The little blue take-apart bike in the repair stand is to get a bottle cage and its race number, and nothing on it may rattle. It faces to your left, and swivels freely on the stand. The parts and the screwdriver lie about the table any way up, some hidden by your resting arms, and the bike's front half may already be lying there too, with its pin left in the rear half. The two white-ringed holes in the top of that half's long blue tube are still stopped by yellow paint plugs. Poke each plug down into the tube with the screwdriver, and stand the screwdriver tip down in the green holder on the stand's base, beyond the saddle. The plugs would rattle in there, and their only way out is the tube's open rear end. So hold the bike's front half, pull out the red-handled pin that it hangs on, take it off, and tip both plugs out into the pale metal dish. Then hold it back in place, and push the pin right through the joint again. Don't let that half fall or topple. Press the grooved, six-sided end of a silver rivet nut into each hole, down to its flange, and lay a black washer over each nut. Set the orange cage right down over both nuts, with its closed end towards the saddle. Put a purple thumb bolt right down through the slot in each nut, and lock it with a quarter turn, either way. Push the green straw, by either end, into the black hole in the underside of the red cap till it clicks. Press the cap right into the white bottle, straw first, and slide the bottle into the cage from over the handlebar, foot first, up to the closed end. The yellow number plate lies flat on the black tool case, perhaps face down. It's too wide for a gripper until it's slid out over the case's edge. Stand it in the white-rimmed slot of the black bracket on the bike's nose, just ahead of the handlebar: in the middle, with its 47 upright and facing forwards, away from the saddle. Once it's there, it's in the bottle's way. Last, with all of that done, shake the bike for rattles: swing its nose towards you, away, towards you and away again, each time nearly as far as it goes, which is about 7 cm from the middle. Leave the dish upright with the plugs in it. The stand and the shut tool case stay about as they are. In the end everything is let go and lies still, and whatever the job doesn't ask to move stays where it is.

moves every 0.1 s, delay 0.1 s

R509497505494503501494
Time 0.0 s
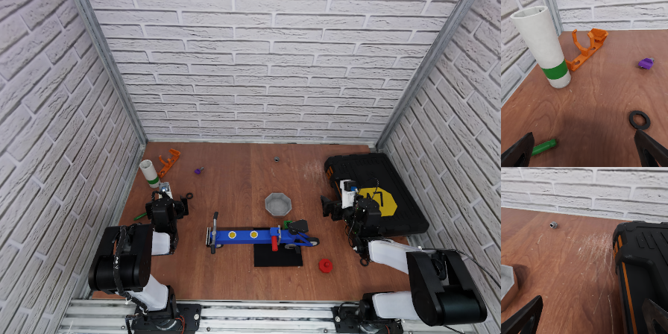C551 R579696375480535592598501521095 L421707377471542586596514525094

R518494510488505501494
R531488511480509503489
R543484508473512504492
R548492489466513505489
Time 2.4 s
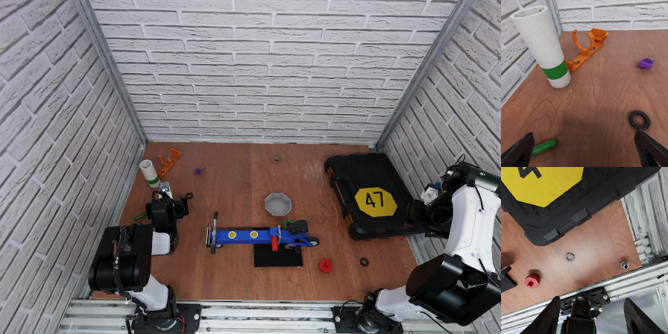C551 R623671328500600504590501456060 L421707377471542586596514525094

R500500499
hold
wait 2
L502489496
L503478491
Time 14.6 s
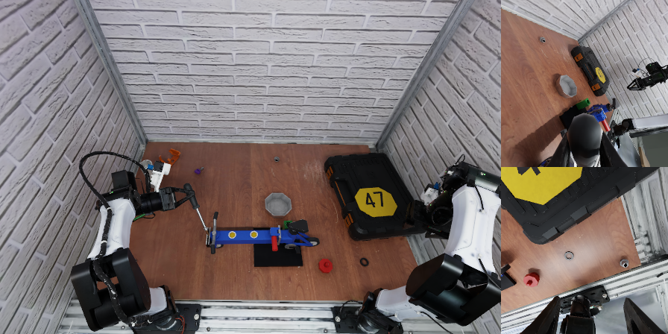C551 R623671327500600503590501456060 L459664356589523539541424450025

L545452470545525500490
L543458468545524501490
L539466469545522503490
L538473468545521504490
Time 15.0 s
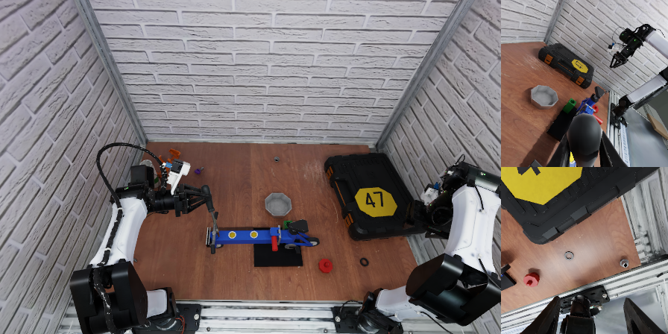C551 R623671327500600503590501456060 L476655347597515518523452415025

L536478468545519504490
L534485469544518505490
L524502478536513504490
L515516488527508503490
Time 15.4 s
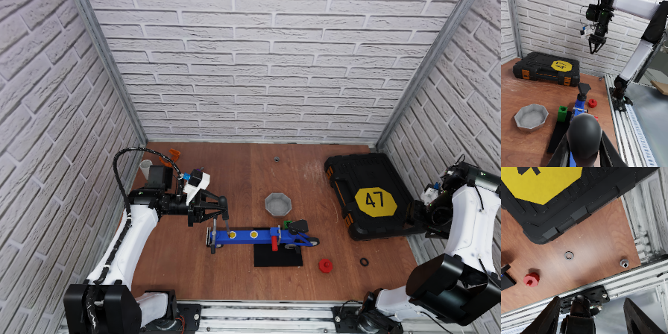C551 R623671327500600503590501456060 L488653335599516502504486401025

L506514497518503501490
L502503501514501500490
L500489502514501498490
L500487500512501498490
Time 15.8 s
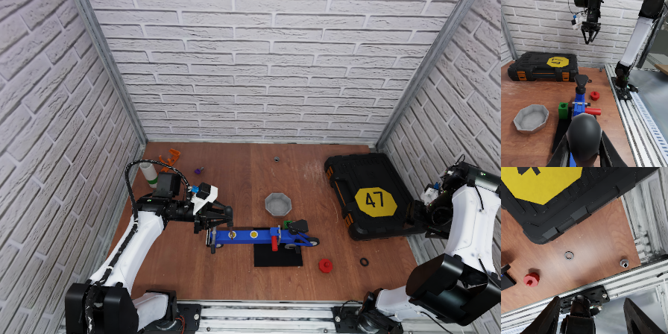C551 R623671327500600503590501456060 L489660335598519501503493400025

L500487499510501498490
L500488499509501498490
L500489499508501498490
L500492499505501498490
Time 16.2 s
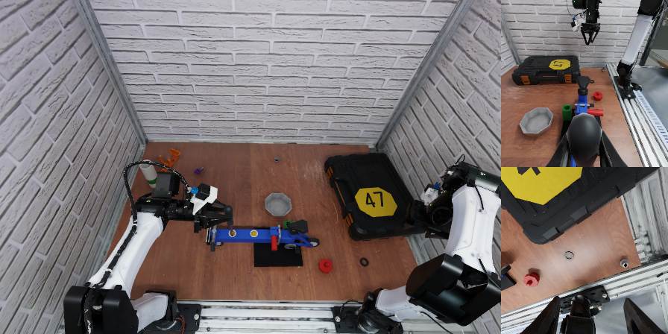C551 R623671327500600503590501456060 L489658335598518502502500400025

L500494499502501498490
L500495499
L501496499
L501496499
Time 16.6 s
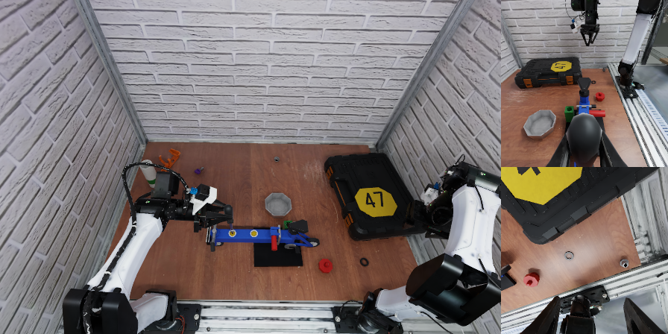C551 R623671327500600503590501456060 L489658335598518502502502400025

L500497499
L500498499
hold
hold
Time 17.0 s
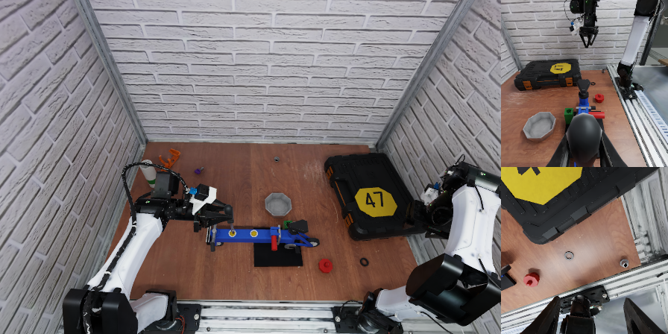C551 R623671327500600503590501456060 L489657335599517502501502400025

hold
L499502502499501502490
L499505504499501503490
L499510505499502503490
L499517502498501503490
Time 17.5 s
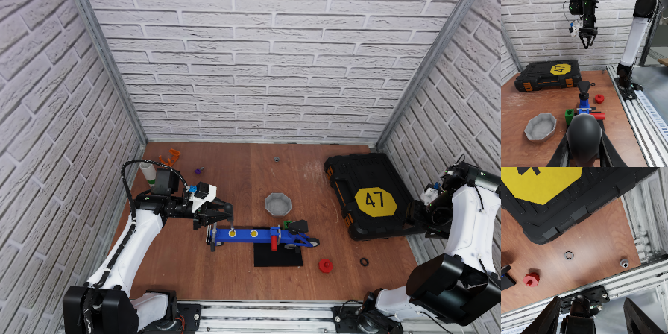C551 R623671327500600503590501456060 L489656336599517500500504400025

L499519500498501502490
L499518500
L500521500
L500524500497499502490
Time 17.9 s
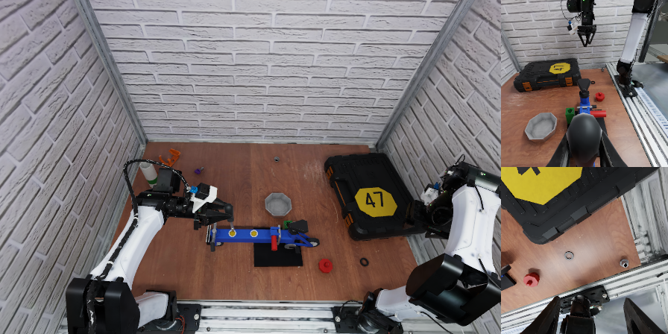C551 R623671327500600503590501456060 L489658336598518499499504400025

L500521501497499502490
L500516501497499502490
L499500501498499502490
L498488500497499502490
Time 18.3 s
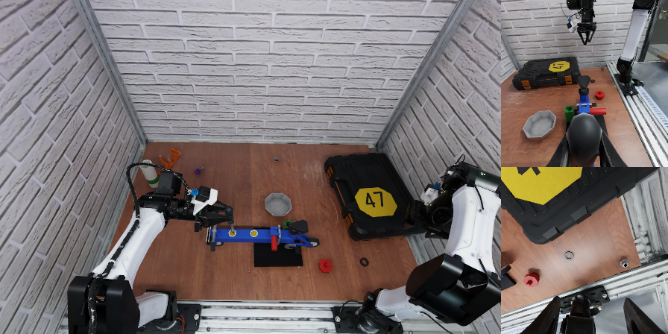C551 R623671327500600503590501456060 L489660336598518500499505400025

L511483500497499502490
L523483500
L522494500497499502490
L521502506497496502490
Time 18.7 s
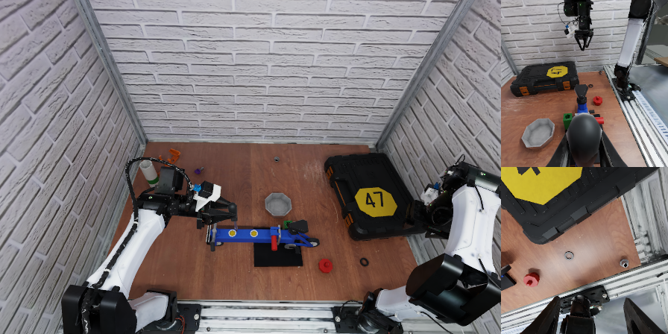C551 R623671327500600503590501456060 L495652332598517495494506400025

L520509513496494503490
L522511512497494503490
L520507511499494502490
L514507513500493502490
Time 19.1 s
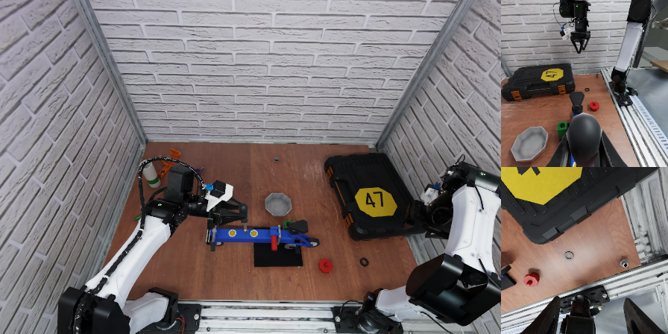C551 R623671327500600503590501456060 L500652333598517495494502400025

L510509512500493502490
L509511511501494502490
L508514510500495502490
L508515510500495502490
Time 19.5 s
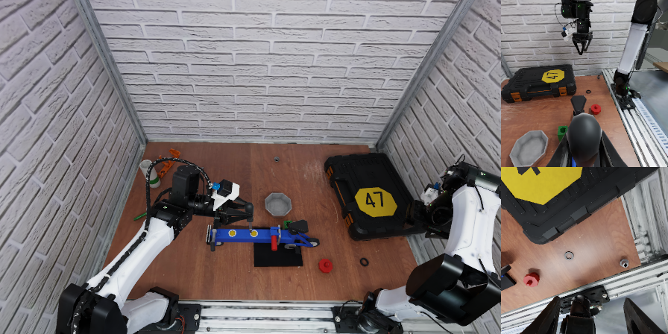C551 R623671327500600503590501456060 L504652333598517496495502400025

L508515511500495503490
L509517511500495503490
L506516511500494503490
L503515510500494502490
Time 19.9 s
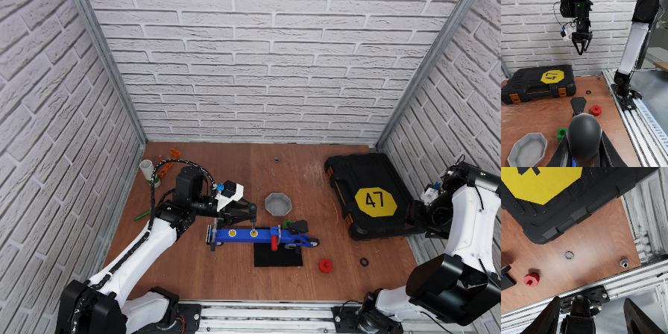C551 R623671327500600503590501456060 L506653333598517496495502400025

L501513510500494502490
L501512509500495502490
L501511509500495502490
L501511509500496502490
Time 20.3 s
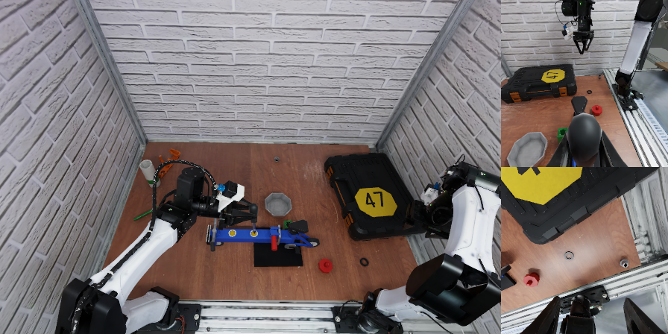C551 R623671327500600503590501456060 L506654334598517497497502400025

L501510507500496502490
L501507505
L501504503
hold
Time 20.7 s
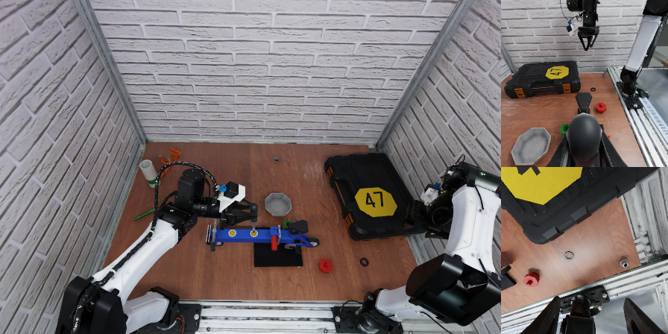C551 R623671327500600503590501456060 L507656336598519500500502400025

hold
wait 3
L500503498501501500490
L501507498502502500490
L501511498
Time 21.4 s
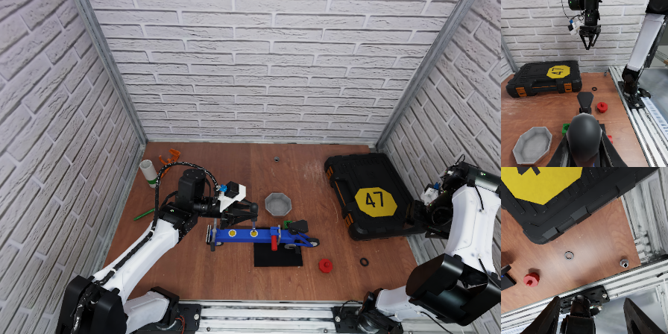C551 R623671327500600503590501456060 L507657336598519501501502400025

L501513498
L501513499
L501512499
L500511499
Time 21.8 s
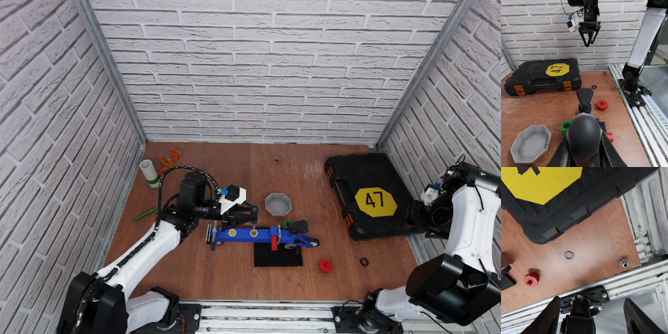C551 R623671327500600503590501456060 L507661336598519501500502400025

L500507498
L499487499
L499474498
L486470499
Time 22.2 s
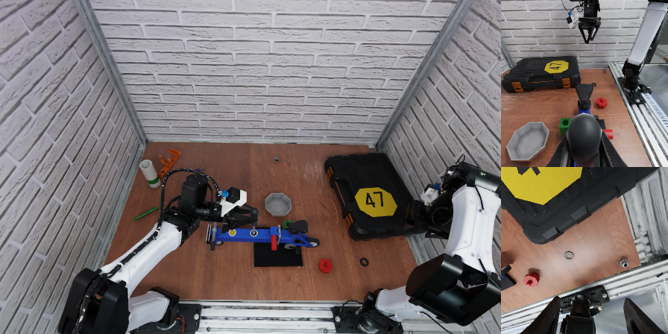C551 R623671327500600503590501456060 L507663336598520500500501400025

L474469498503501499490
L475479496
L475488492
L477493489500504499490
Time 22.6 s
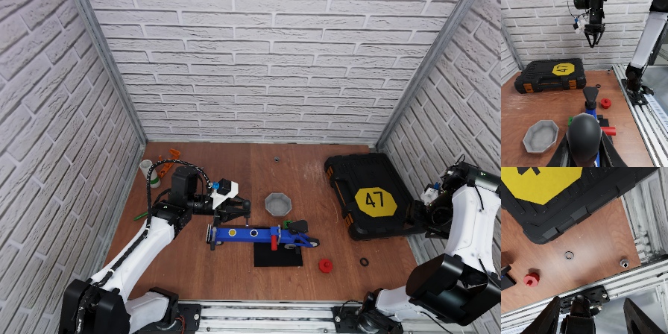C551 R623671327500600503590501456060 L501657338598520503502503400025

L476493490500504499490
L478491490501504498490
L485491489501505498490
L489496489500505497490
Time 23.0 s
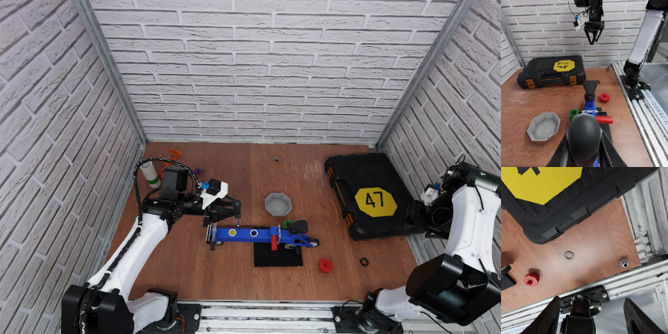C551 R623671327500600503590501456060 L494656338598522504503504400025

L491498490499504497490
L491498491499504497490
L491497493500503497490
L491496494500503497490
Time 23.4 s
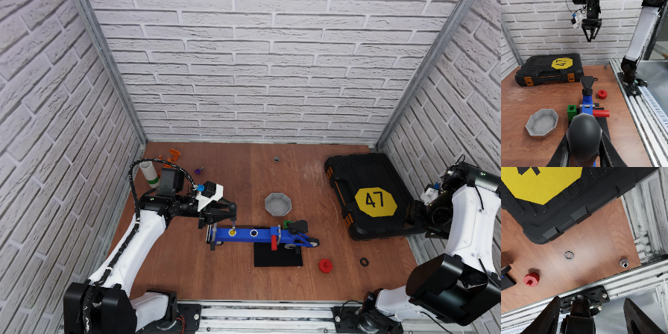C551 R623671327500600503590501456060 L491659337597522502502503400025

L492494493500503496490
L495492493500503496490
L497490493500503495490
L498489494500502495490
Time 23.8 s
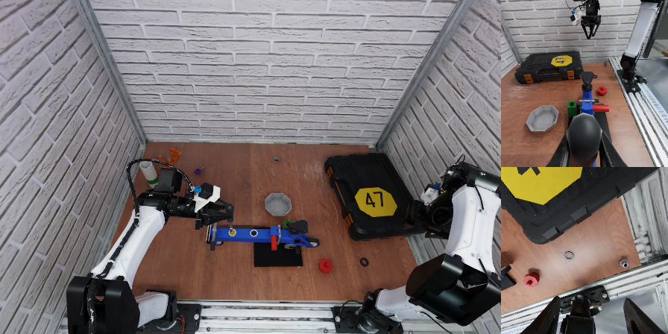C551 R623671327500600503590501456060 L489660337597523502501504400025

L498489495499502496490
L499489496499502496490
L499489496499502496490
L499491496499501496490
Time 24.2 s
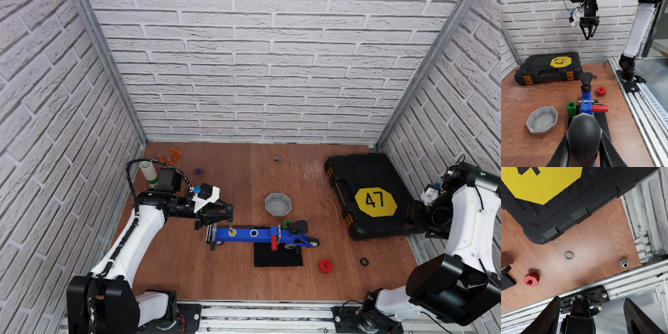C551 R623671327500600503590501456060 L489659337598522501500504400025

L500494497499501497490
L500496498
L500498498
hold
